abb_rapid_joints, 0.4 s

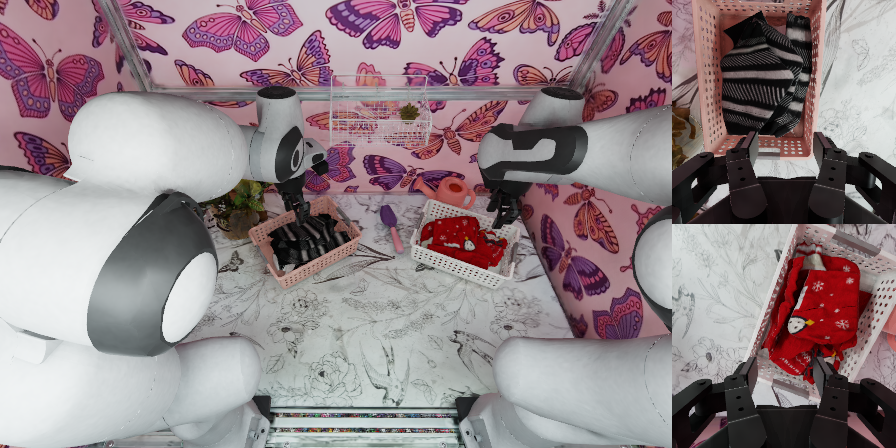R joints -15 -16 11 -145 4 129 -139, 430 -334 248, -1 1 -100, 100 -6 -1, 50. L joints 14 -13 -30 -141 -9 129 0, 437 172 246, 0 0 -100, -82 -57 0, 50. Camera -136 61 890, 64 1 -77, 1 -100 0
T_ROB_R: MoveAbsJ [-15.0,-15.6,10.8,-144.6,4.3,128.7,-139.0], vmax, fine, tool0;
T_ROB_R: g_MoveTo 49.9;
T_ROB_L: MoveAbsJ [13.6,-13.0,-30.1,-140.5,-8.6,128.9,-0.2], vmax, fine, tool0;
T_ROB_L: g_MoveTo 49.8;

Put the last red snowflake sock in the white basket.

T_ROB_R: MoveAbsJ [-15.0,-15.1,11.0,-144.4,3.9,129.1,-138.5], vmax, fine, tool0;
T_ROB_R: g_MoveTo 49.8;
T_ROB_L: g_MoveTo 49.7;
